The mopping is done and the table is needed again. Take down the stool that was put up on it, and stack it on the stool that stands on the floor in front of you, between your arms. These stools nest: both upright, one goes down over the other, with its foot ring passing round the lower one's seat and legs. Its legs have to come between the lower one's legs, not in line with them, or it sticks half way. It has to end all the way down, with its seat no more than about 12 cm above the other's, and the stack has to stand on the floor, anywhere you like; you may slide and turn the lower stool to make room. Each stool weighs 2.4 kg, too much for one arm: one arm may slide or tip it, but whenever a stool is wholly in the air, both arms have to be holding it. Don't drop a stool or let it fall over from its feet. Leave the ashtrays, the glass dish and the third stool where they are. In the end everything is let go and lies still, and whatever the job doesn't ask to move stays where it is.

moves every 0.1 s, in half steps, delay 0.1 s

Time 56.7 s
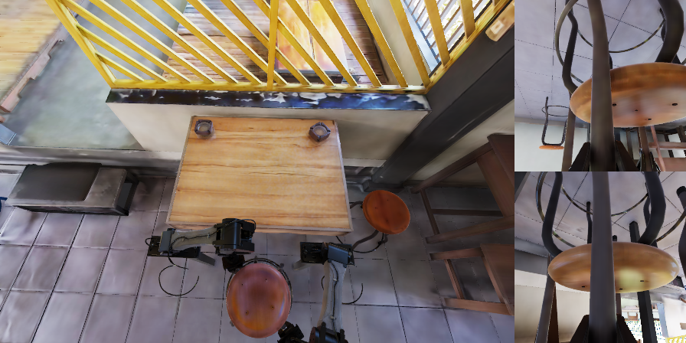C563 R527792208469579553416503446020 L476791258519584450594500534021

R554542490490518494490 L419542514513502529490
R545540488490496498490 L417542514513504529490
R543538484488480501490 L417542516513504529490
R539540482486468501490 L417544516513504529490
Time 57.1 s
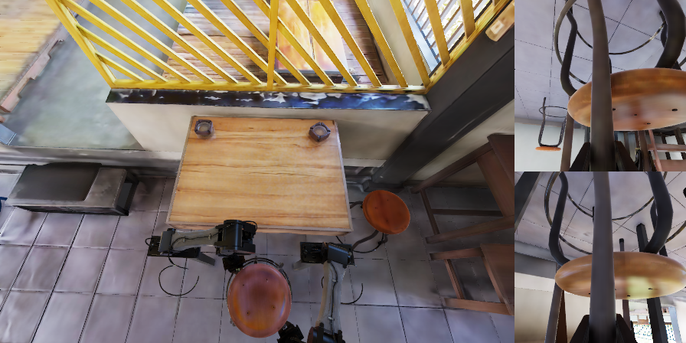C563 R529795209471580553414503449020 L477792258519585450593500536021

R533540476486456503490 L415544516513506527490
R524536465486446501490 L413544516515510527490
R516530455484438501490 L415544516515514523490
R514524447484432501490 L417542516515516521490
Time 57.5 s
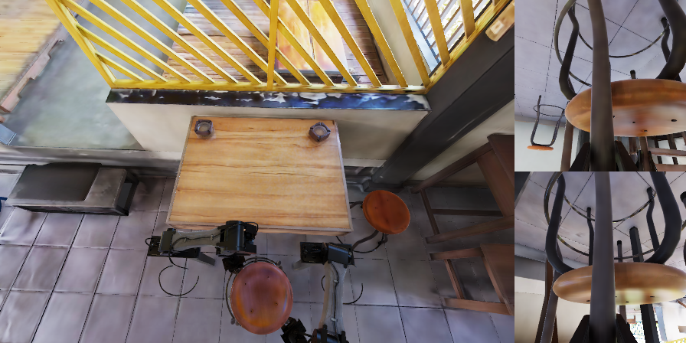C563 R531799212464580548421501439021 L476795258519585451591504541021

R514518445486432503490 L419540518513516521490
R511508439486436505490 L423538516513518519490
R504498450490454508490 L434532509509520514490
R498492462495470512490 L444526503506520510490
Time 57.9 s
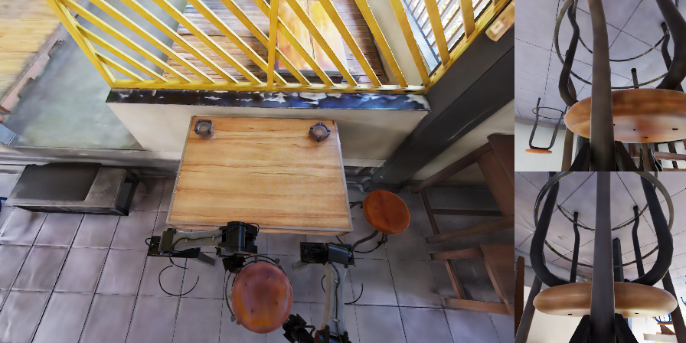C563 R532804212458583537437502423021 L476798259518586452591504541021

R496486466497480516490 L444524503506520510490
R493484476499488518490 L452520502506518508490
R491482482501492518490 L458518500504518506490
R491482488505494520490 L464516500504518504490
